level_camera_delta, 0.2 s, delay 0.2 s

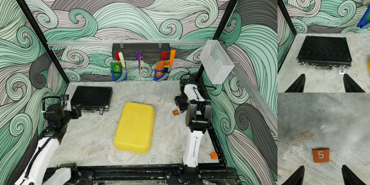R 300 845 554, 2 100 0, 26 -1 -97, 62. L -383 678 462, -2 42 91, 100 1 1, 63. Camera 908, 0 77 64, 100 0 0

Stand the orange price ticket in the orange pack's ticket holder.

R494505504501498502501 L500500500500500500501
